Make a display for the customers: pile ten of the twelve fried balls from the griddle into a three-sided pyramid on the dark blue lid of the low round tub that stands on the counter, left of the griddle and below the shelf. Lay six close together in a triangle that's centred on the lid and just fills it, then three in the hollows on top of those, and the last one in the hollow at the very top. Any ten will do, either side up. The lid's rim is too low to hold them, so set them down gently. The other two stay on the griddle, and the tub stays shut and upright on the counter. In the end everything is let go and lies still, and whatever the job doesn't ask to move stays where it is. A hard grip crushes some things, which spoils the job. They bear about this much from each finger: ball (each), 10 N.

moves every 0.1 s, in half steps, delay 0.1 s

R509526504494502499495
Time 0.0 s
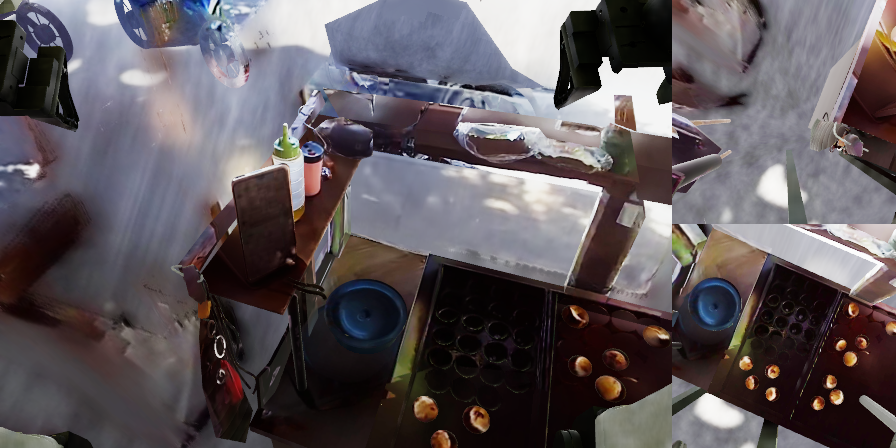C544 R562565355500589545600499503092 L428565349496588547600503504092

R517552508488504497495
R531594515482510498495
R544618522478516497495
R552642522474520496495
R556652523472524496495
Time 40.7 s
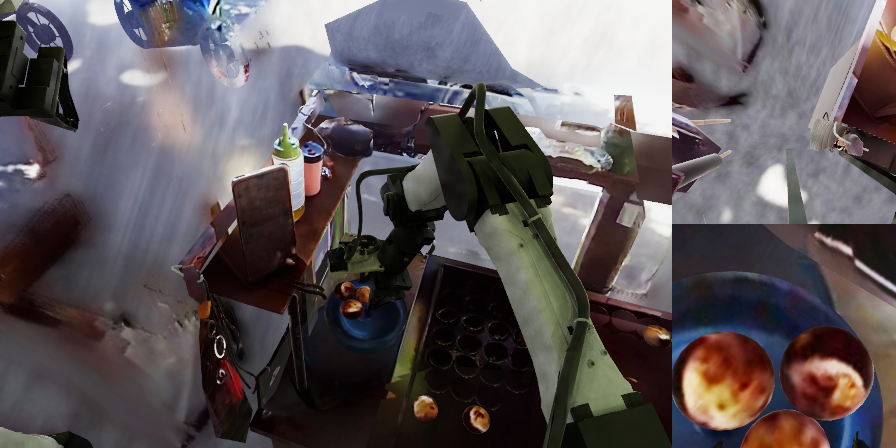C544 R510690397459591501483491598056 L428565349496588547600503504092

R539426527510502502500
R549436501508500502500
R556452471
R572470426500498500500
R584478400498496502500
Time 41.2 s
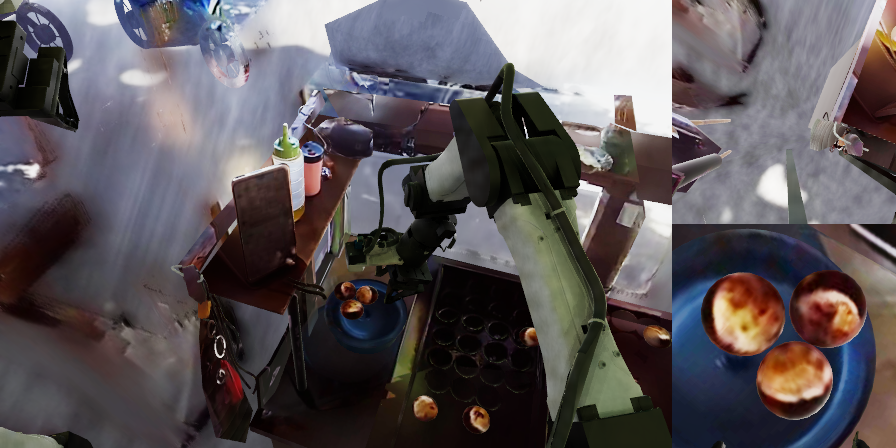C544 R519685395459591502484490598056 L428565349496588547600503504092

R572484371493502511500
R553492354491510521500
R547496343490524528500
R550496339489538532500
R549496365491542523500
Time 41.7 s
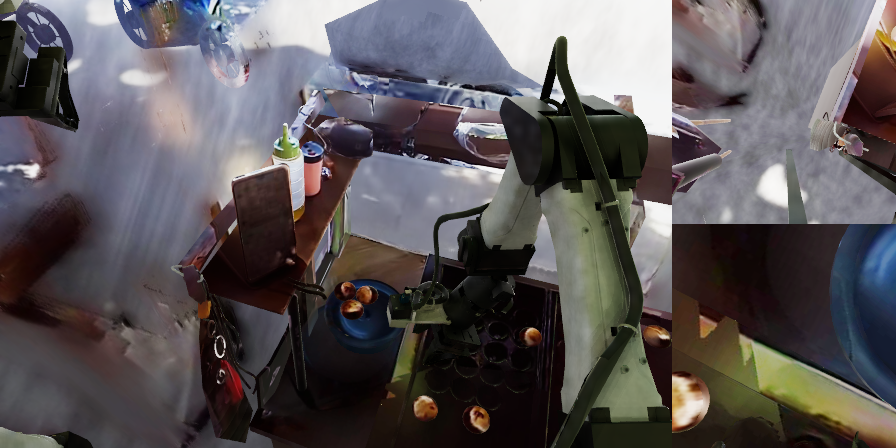C544 R534689364451587499494497600056 L428565349496588547600503504092

R541498390493542515500
R518510438496530507500
R498524463495518505500
R491520475493510505500
R494508474491508504500
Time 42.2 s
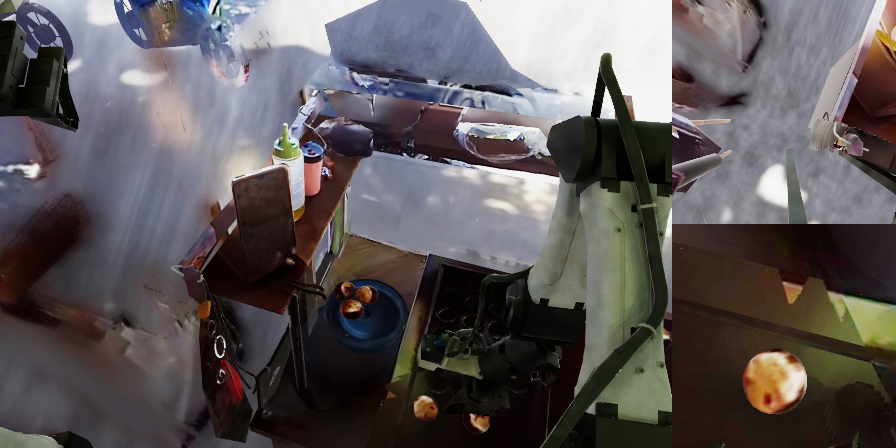C544 R540693348446584509514498599056 L428565349496588547600503504092

R497496485495506503500
R497494487498504502500
R497494487
R497494485495504503500
R498494489
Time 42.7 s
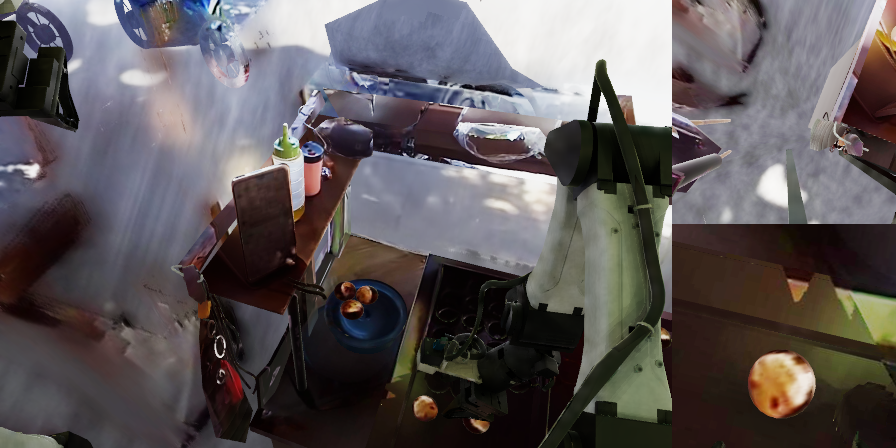C544 R540694348446584509516499599056 L428565349496588547600503504092

R497494493
R498496498
hold
R502498502
R502498502
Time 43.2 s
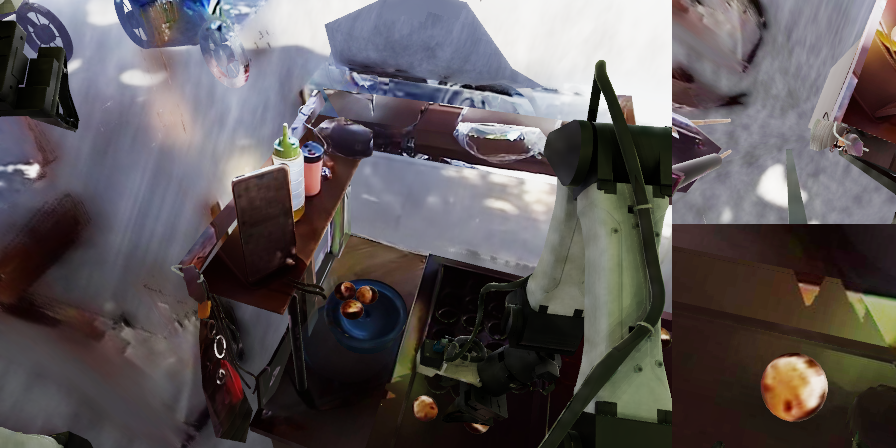C544 R539694346445583509517501599056 L428565349496588547600503504092

R501498504
R501498504
R501498504
R501498504
R501498504
R501498504
R501498504
R501498504
R501498504
R501498504
R502498502
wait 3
R491512502
R481526504
R473540500
R464552486492500500500
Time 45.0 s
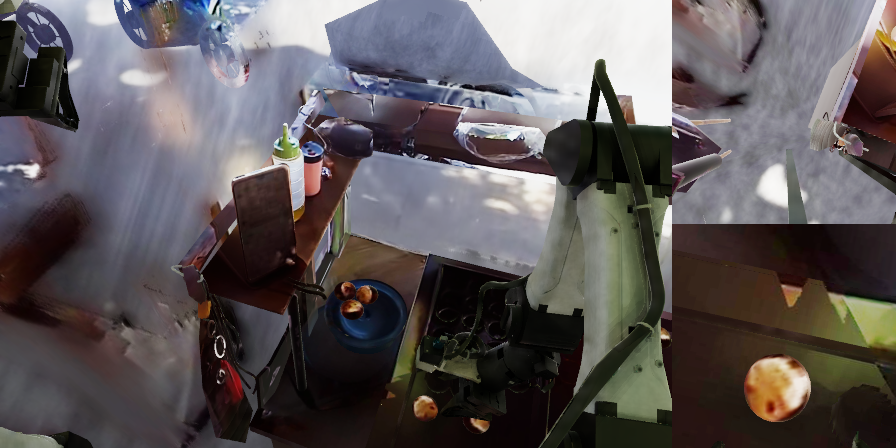C544 R539694349446583512517497598056 L428565349496588547600503504092

R465552482490500500500
R471546485492502500500
R480540487492502500500
R485536486492502500500
R489528485492502500500
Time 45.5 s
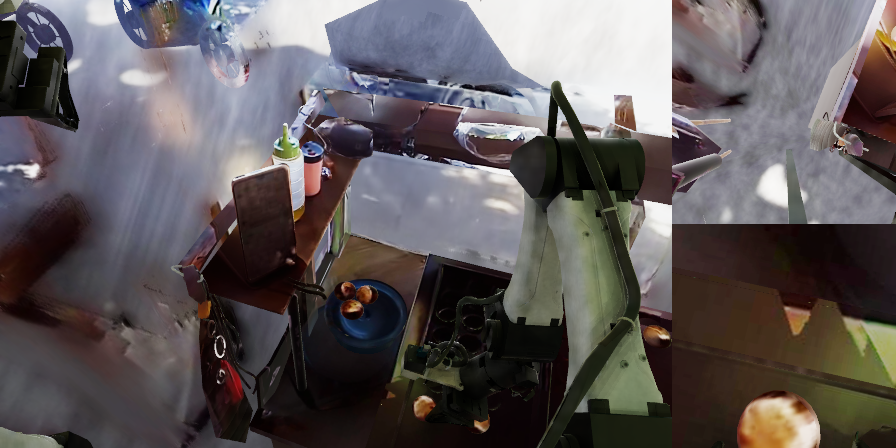C544 R534700349445583511517498598056 L428565349496588547600503504092

R491524486494500499500
R493520484494500499500
R493520484
R494520482494498499500
R494520482494498499500
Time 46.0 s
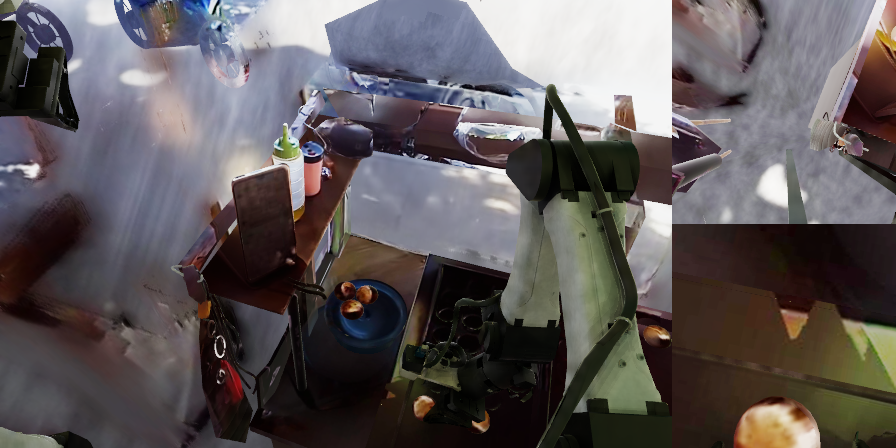C544 R533701349445583511518499598056 L428565349496588547600503504092

R495516485
R499510494
R502504500
R502502500
hold
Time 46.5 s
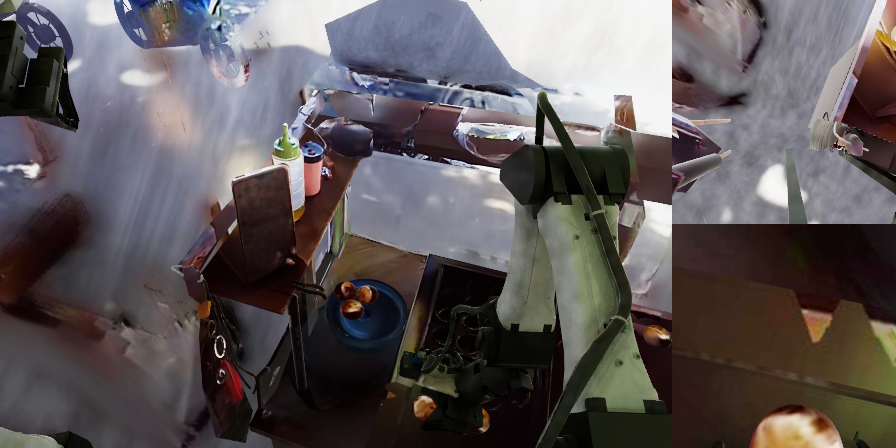C544 R533703347445583509517501598056 L428565349496588547600503504092

hold
hold
R500502500500500500495
R500500500500500500495
R500500500500500500495
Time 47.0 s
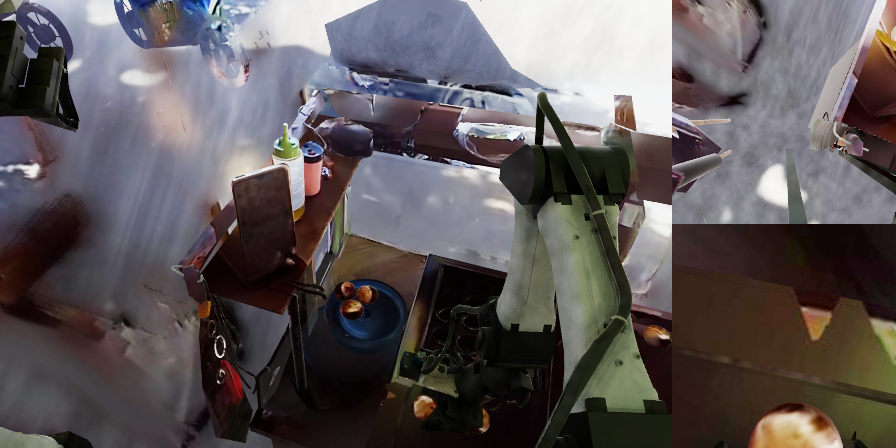C544 R533704347446583509517501598053 L428565349496588547600503504092

R500500500500500500495
R500500500500500500495
R500500500500500500495
R500500500500500500495
R500500500500500500495
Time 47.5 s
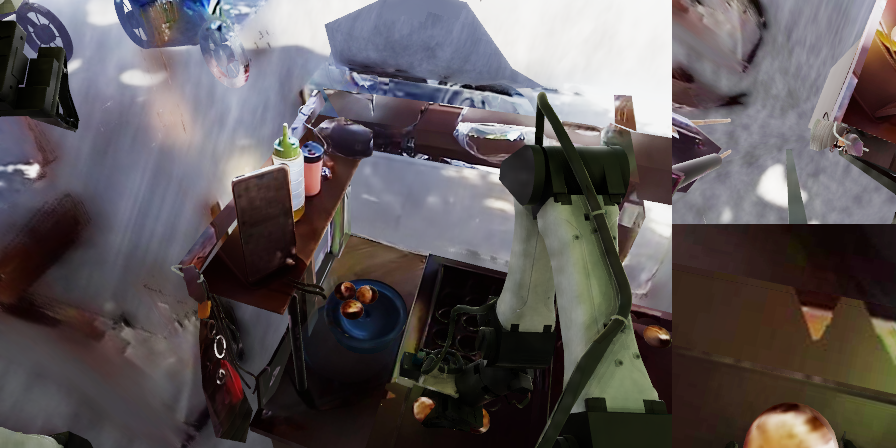C544 R533704347446583509517501598044 L428565349496588547600503504092

R500500500500500500495
R500500500500500500495
hold
hold
hold
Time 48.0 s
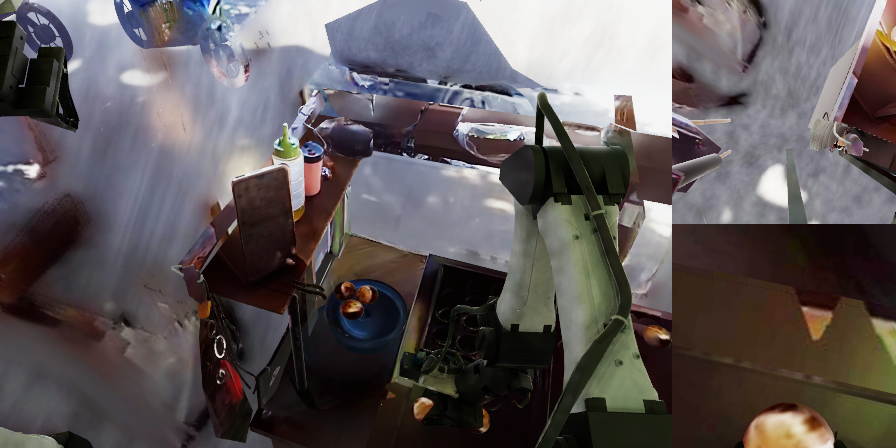C544 R533704347446583509517501598037 L428565349496588547600503504092

hold
R505472513504500501500
R512444527510502500500
R527414525510502500500
R540396515508500500500
R519416553505514497500
R488438600505524495500
R463450629498542500500
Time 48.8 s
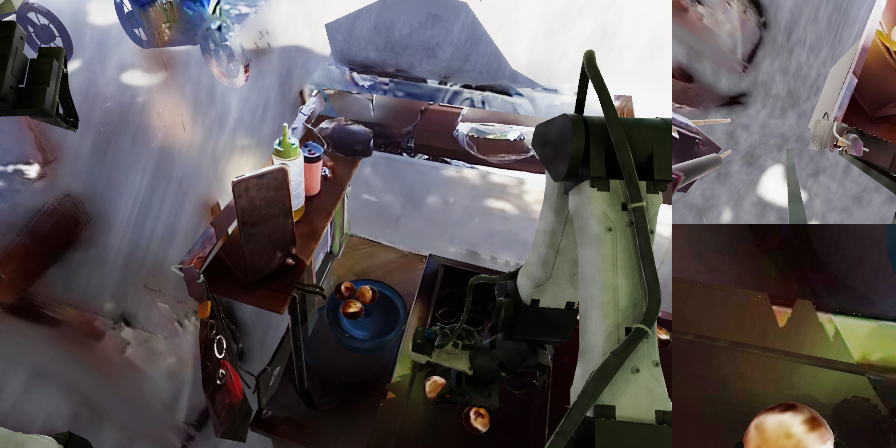C544 R536691352447584512521499598037 L428565349496588547600503504092

R453448647495560505500
R450458630495556505500
R448470611497546503500
R455478584500530502500
R463486565500520502500
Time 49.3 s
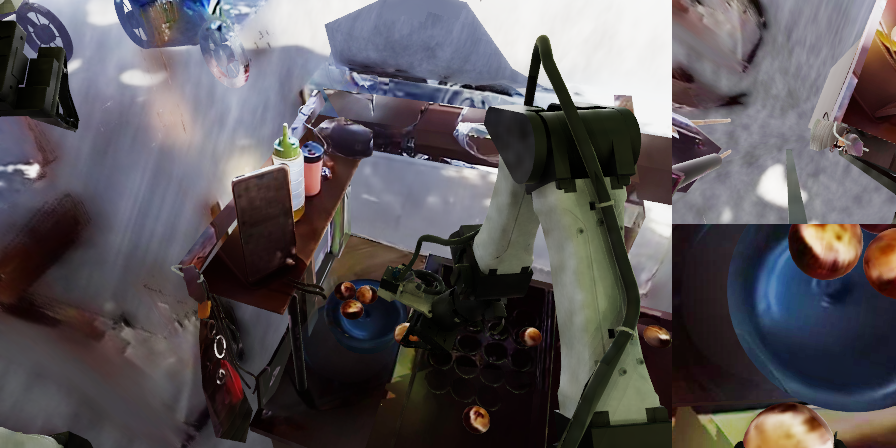C544 R525686374451584524544500590037 L428565349496588547600503504092

R482494537498514502500
R494500517498510500500
R503504503496506499500
R504504501
hold
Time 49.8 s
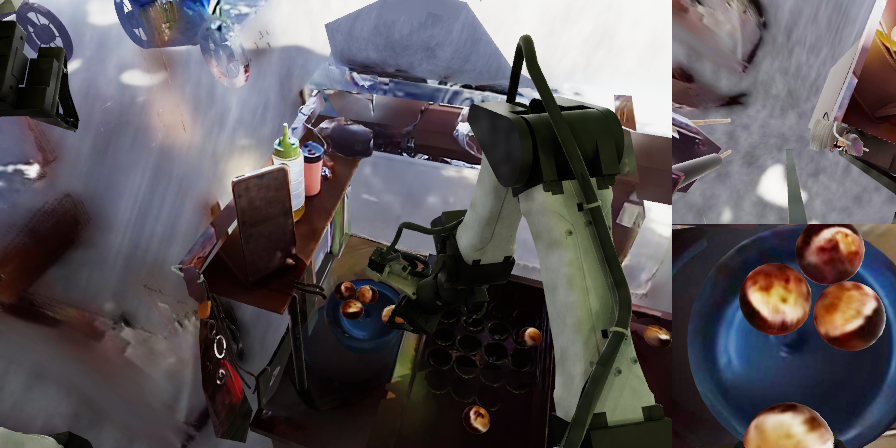C544 R522685380452584527550500587037 L428565349496588547600503504092

hold
hold
hold
hold
hold
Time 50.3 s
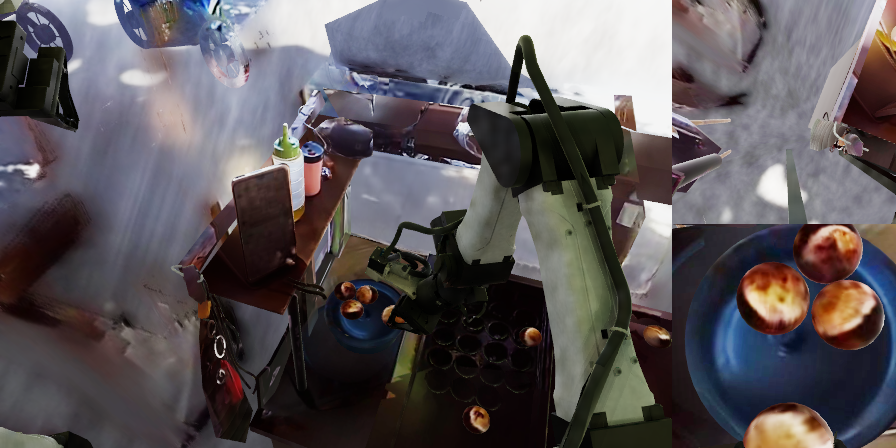C544 R522685381453584527550500586037 L428565349496588547600503504092

hold
hold
R487504511
R475506521
R463510527
R460512524
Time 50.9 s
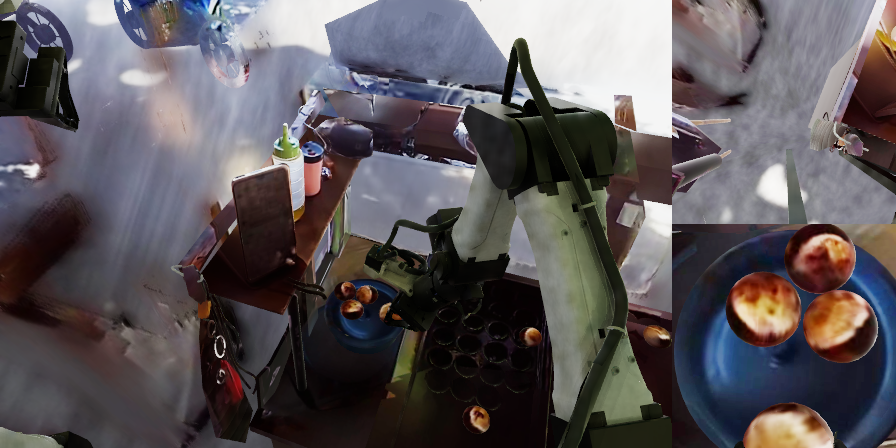C544 R520686383453584527550500586037 L428565349496588547600503504092

R469516518
R479518512
R487516505
R489512504
R491506502
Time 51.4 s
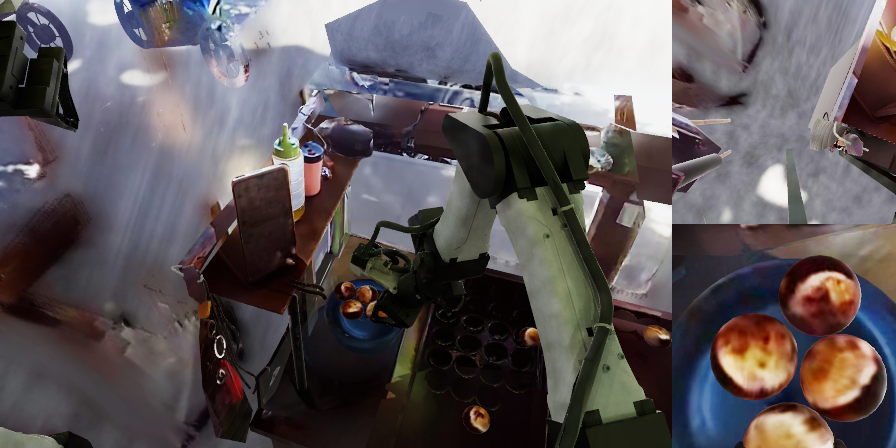C544 R515689386453584527550501586037 L428565349496588547600503504092

R493502503
R496500501
R496500501
R496500501
R496500501
R496500501
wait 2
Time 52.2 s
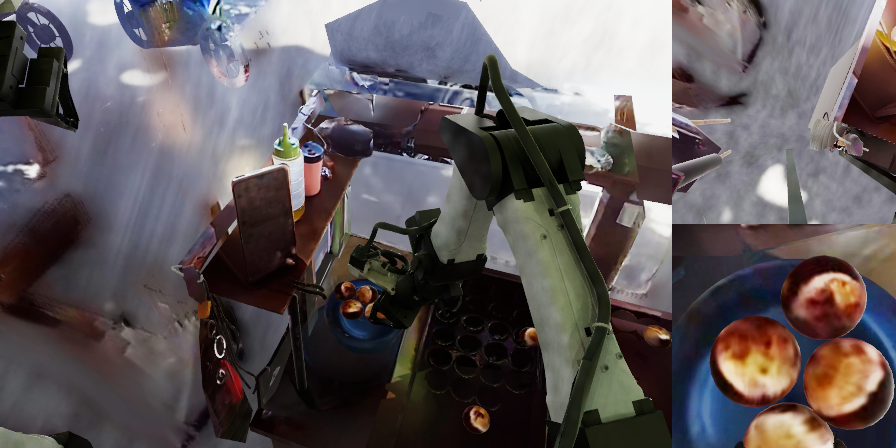C544 R514690386453584527550501586037 L428565349496588547600503504092

hold
hold
R500498502502500500521
R500500502502500500521
R500500500502500500510
hold
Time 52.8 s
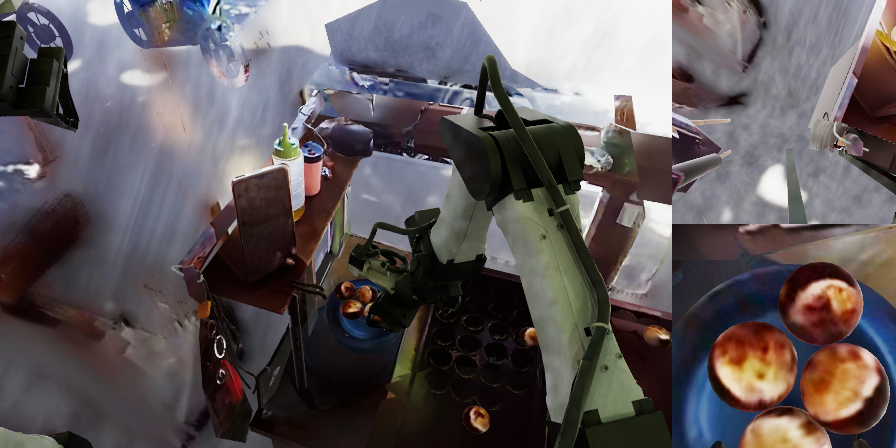C544 R514690387453584528550500586057 L428565349496588547600503504092

R501502496
R501502494
R512474509504502501500
R521448523510502502500
R529442517510502502500
R532434513510502502500
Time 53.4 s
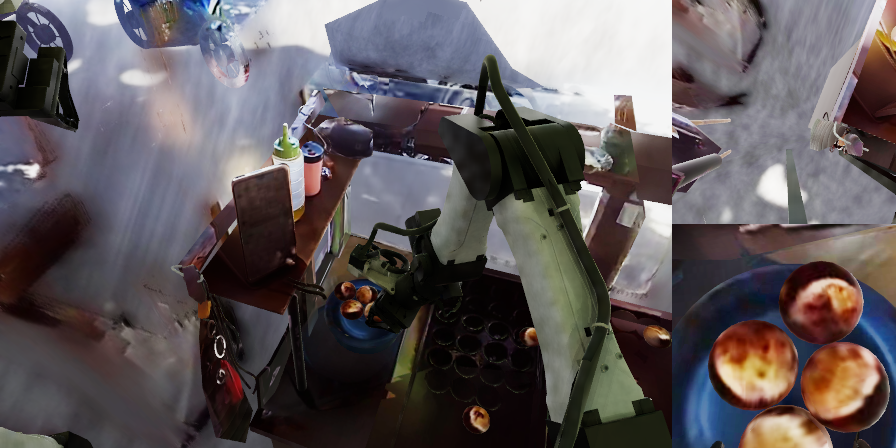C544 R515689387453584528551499586057 L428565349496588547600503504092

R543444493508500502500
R549460472
R566476441498506500500
R578480425497514497500
R553490428485546493500
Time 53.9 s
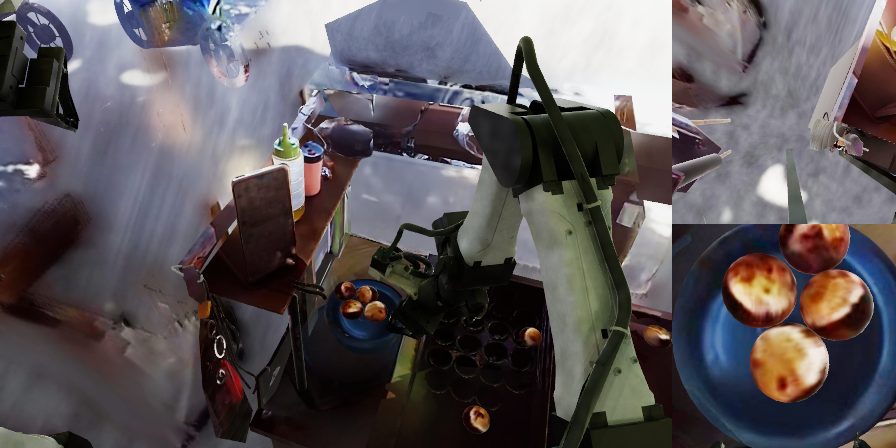C544 R525686379455585529555501584057 L428565349496588547600503504092

R526502440474574486500
R513514441464600486500
R514516439462616485500
R540512433471630483500
R557508427478636479500
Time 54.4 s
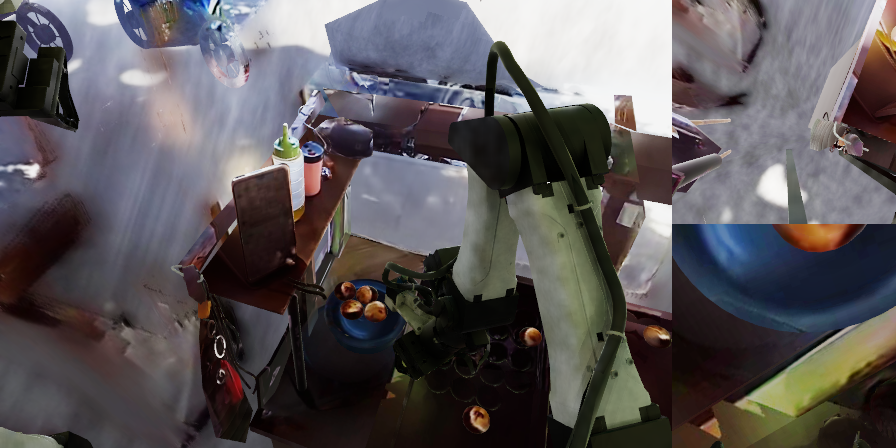C544 R528690361477594525586508550057 L428565349496588547600503504092

R575502412484640478500
R583494406491642477500
R582482408502642482500
R577472413509642488500
R566464425521636490500
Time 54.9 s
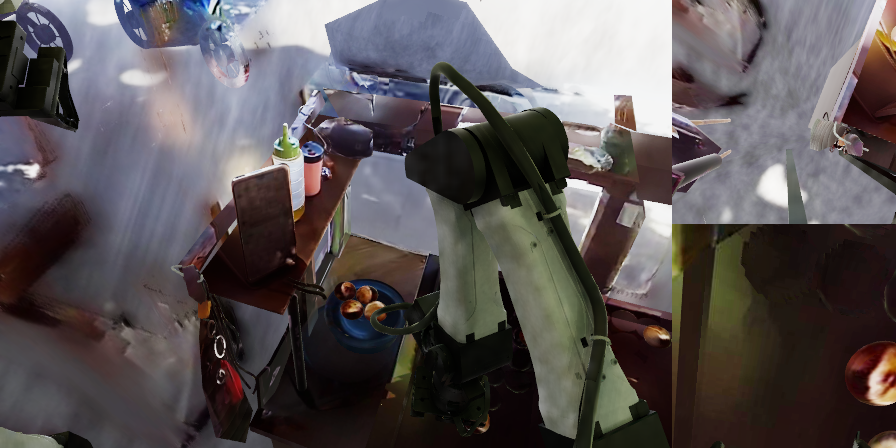C544 R539692338509598516596495473057 L428565349496588547600503504092

R561458430526632494500
R550472452530614492500
R545490465530600492500
R535508483524570493500
R535518481514546493500
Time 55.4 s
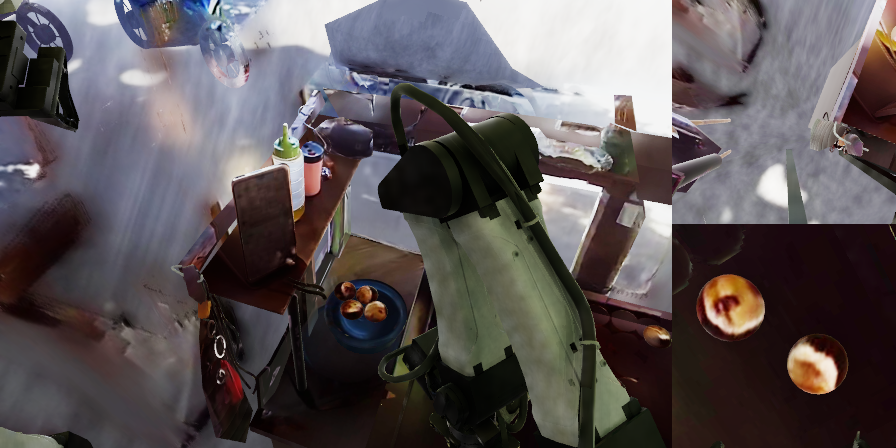C544 R546690325524596514556498417057 L428565349496588547600503504092

R527508490508526494500
R519500496506514493500
R513494505506508493500
R513494505504506493500
R511494505503504495500
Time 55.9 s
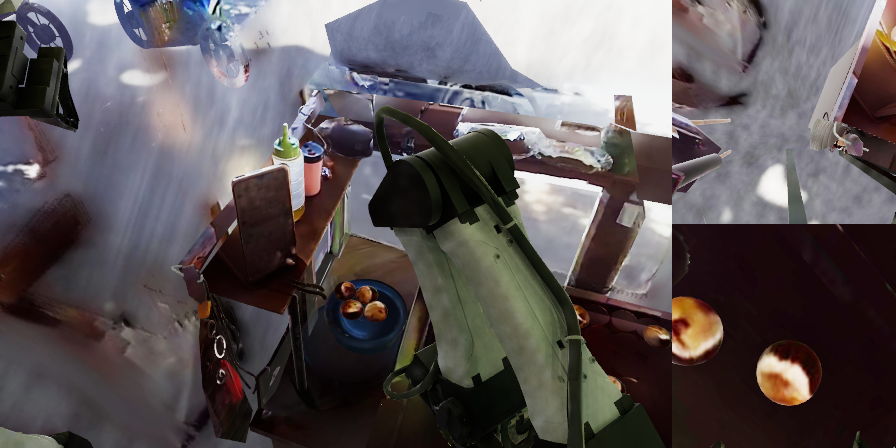C544 R549692323527595513543500410057 L428565349496588547600503504092

R511494507503502495500
R509494504
R508494502
R503496503
hold
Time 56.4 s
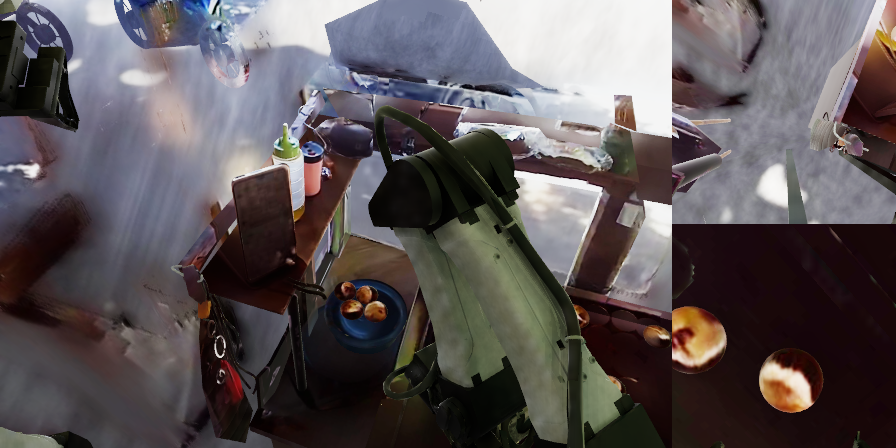C544 R550692323529595514543501410057 L428565349496588547600503504092

hold
hold
hold
hold
hold
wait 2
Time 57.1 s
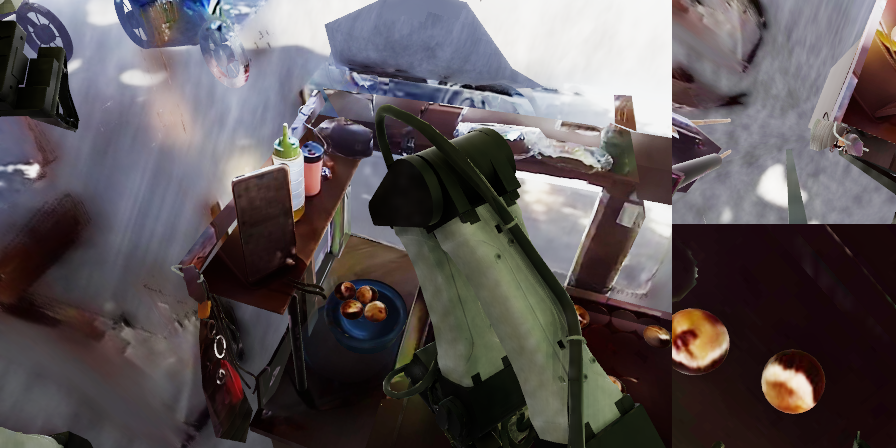C544 R550692324529595515543501410057 L428565349496588547600503504092

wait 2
R506512499
R510524502500498500500
R516544502
R518558500497496497500
R516556503496496499500
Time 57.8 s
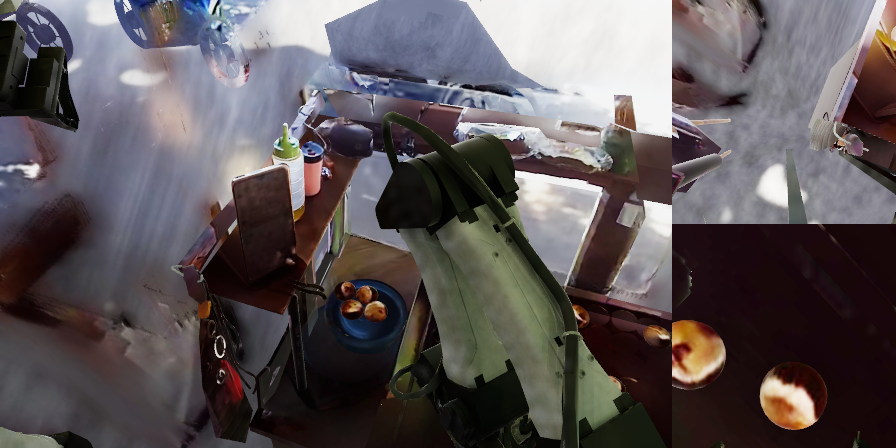C544 R551695325529595515542502409057 L428565349496588547600503504092

R513548505
R509538504
R504532501
R500524498
R498518498
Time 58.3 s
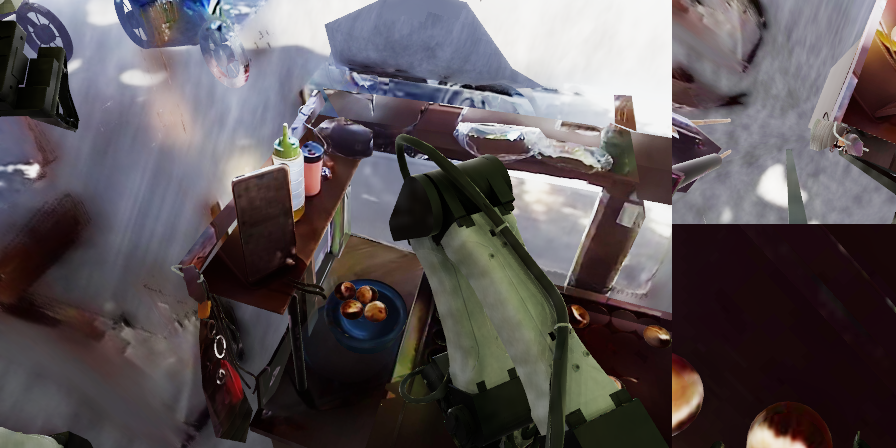C544 R554702325530594514542501409057 L428565349496588547600503504092

R498514500
R498512500
R498512500
R496512499
R497510497
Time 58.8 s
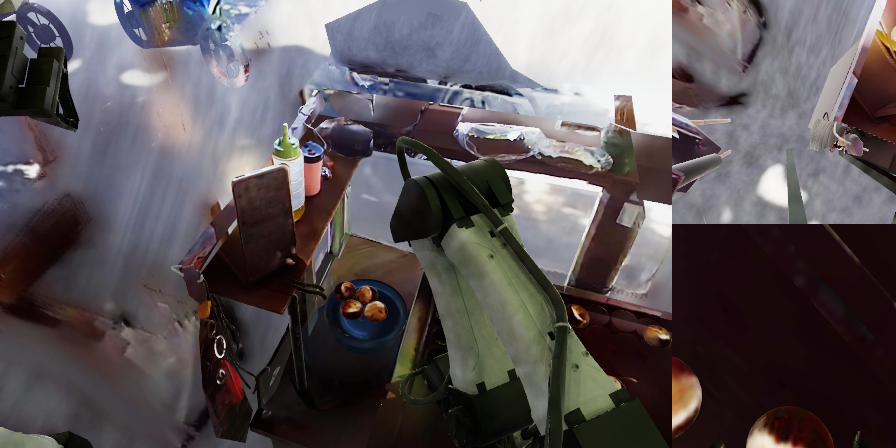C544 R554703326530594515543501410057 L428565349496588547600503504092

R498506498
R498504500
hold
hold
hold
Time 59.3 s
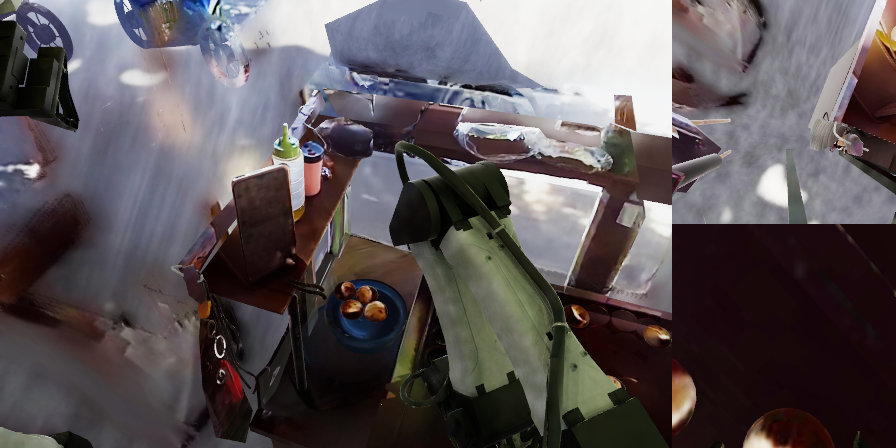C544 R554704325529595514543500410057 L428565349496588547600503504092

hold
R500500500500500500495
R500500500500502500495
R500500500500502500495
R500500500500500500495
R500500498500500500495
R500500498500500500495
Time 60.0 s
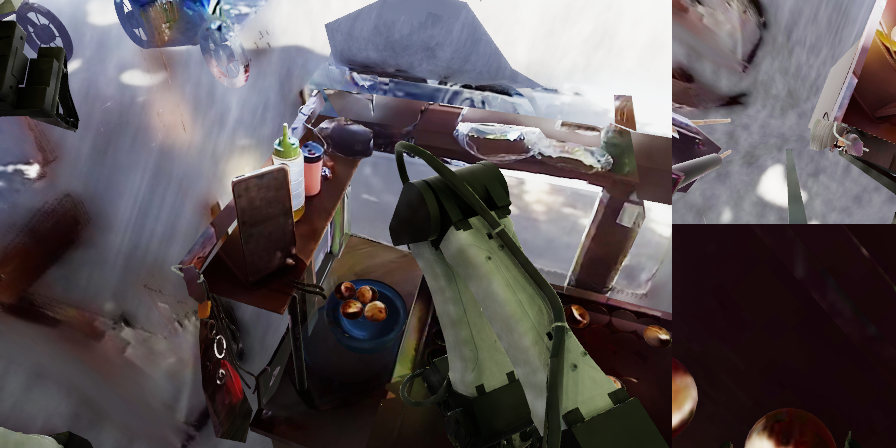C544 R554704326529595514543500410048 L428565349496588547600503504092

R500500498500500500495
R500500498500500500495
R500500500500502500495
R500500498500502500495
R500500500500500500495
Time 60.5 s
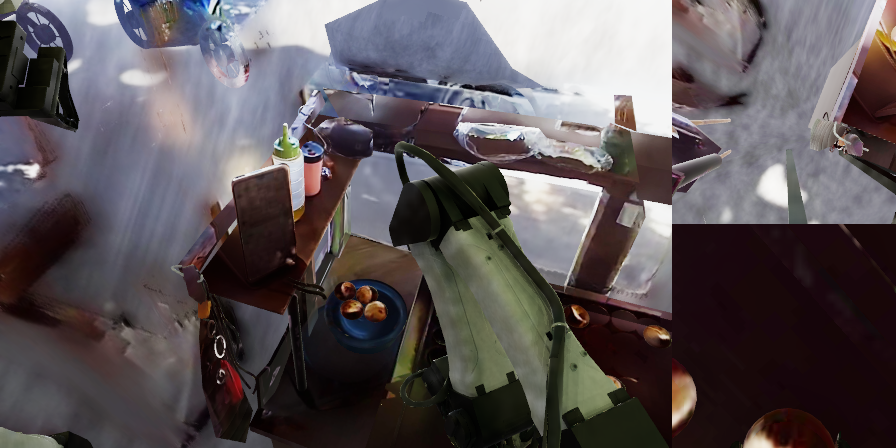C544 R554704325529595514543500410039 L428565349496588547600503504092

hold
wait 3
R493476511504500501500
R485454521508500502500
R482432515508500502500
R483420502
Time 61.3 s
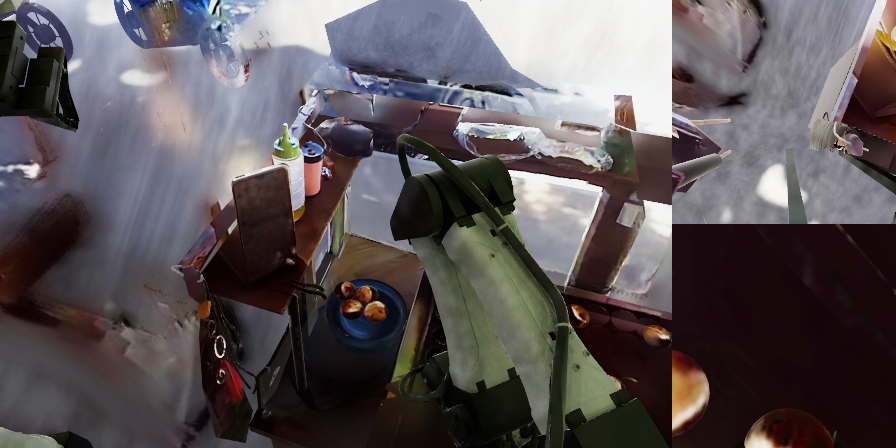C544 R553701327528595515543502410036 L428565349496588547600503504092

R470424506500482502500
R454428521497466503500
R422460573498432510500
R402490607497402512500
R390496625494380507500
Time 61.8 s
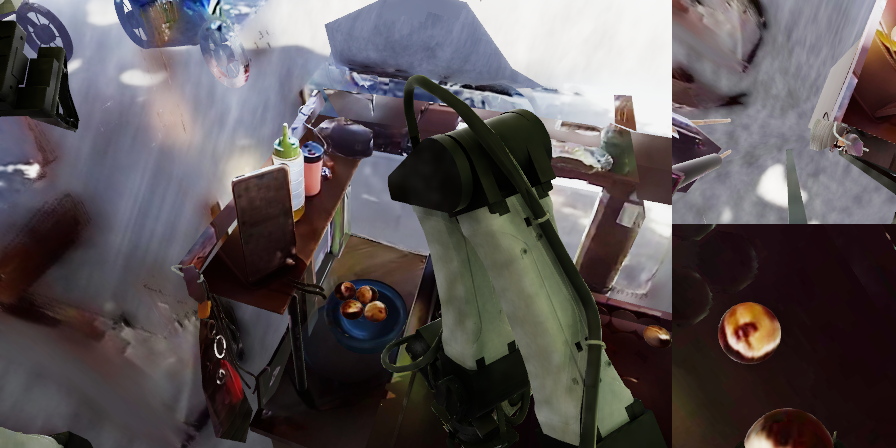C544 R545689332523596519559502419036 L428565349496588547600503504092

R379480637497368505500
R381460639505368503500
R383450646515370505500
R396458624516398503500
R406468600512424503500
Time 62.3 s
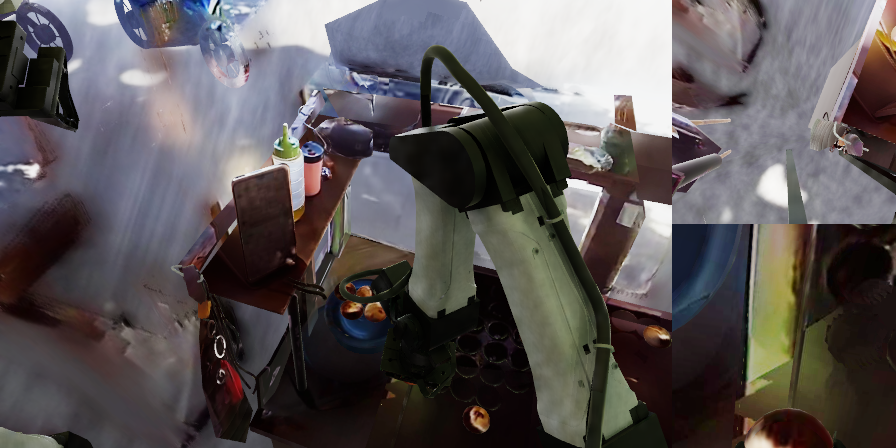C544 R525688357502596526598504480036 L428565349496588547600503504092

R423478571509454504500
R437486552505472503500
R458498521502482500500
R474504505498488500500
R486502497498492502500
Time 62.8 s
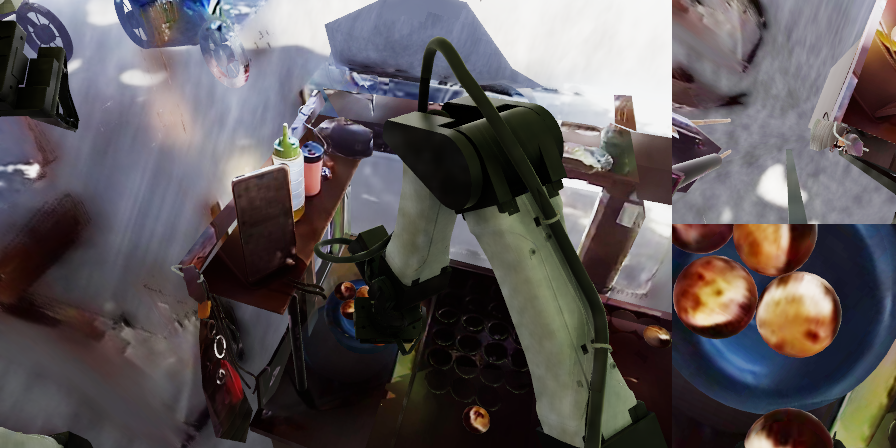C544 R514685371494595531600506504036 L428565349496588547600503504092

R488500499500494502500
R487498501500494502500
R487498501500494502500
R487498501
R489500502
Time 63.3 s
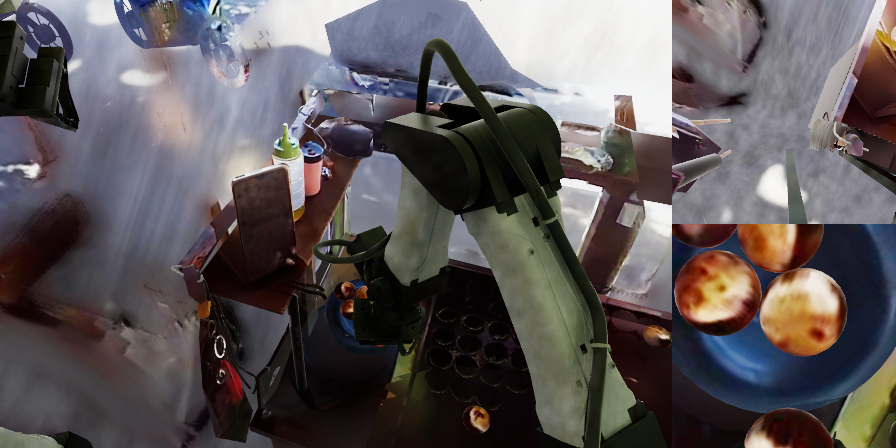C544 R514685370493595530600505505036 L428565349496588547600503504092

R494500499
hold
hold
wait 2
R490502508
R480504516
